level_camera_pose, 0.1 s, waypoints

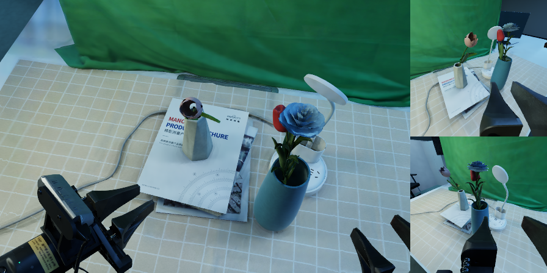R 242 477 155, -29 26 92, 96 3 29, 59. L -97 477 202, 72 25 65, 68 -5 -73, 29. Camera 771, 0 84 55, 100 0 0
R561619289471526592596503529059 L476619300572525565568495427029

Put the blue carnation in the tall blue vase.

R562618287474526593596502527060 L476619300572525565568495426030
